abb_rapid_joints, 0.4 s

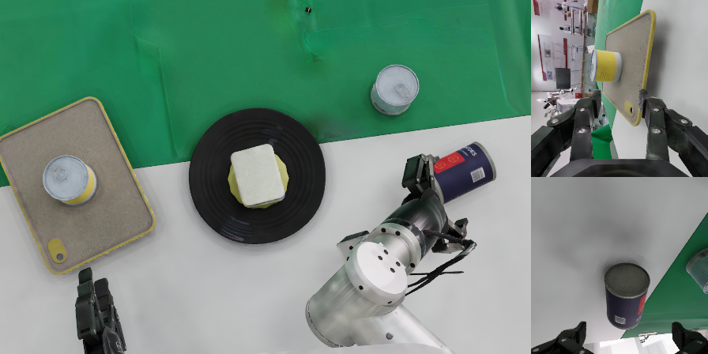R joints 18 5 -128 92 139 91 -156, 347 -293 114, 39 -58 -71, 92 31 25, 103. L joints 16 -17 116 -61 -50 -55 12, 277 288 88, 93 16 -32, -29 -20 -94, 45. Camera 197 23 1196, 19 -2 -98, -13 -99 0
T_ROB_R: MoveAbsJ [17.7,5.1,-128.4,91.8,139.5,91.2,-155.9], vmax, fine, tool0;
T_ROB_R: g_MoveTo 102.7;
T_ROB_L: MoveAbsJ [16.1,-16.9,116.0,-60.7,-49.7,-55.4,11.9], vmax, fine, tool0;
T_ROB_L: g_MoveTo 45.3;

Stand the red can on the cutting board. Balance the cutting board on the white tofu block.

T_ROB_R: MoveAbsJ [18.0,4.8,-128.0,91.6,139.7,91.5,-156.0], vmax, fine, tool0;
T_ROB_R: g_MoveTo 103.5;
T_ROB_L: MoveAbsJ [8.9,-13.1,117.8,-46.0,-46.8,-60.8,10.8], vmax, fine, tool0;
T_ROB_L: g_MoveTo 44.3;
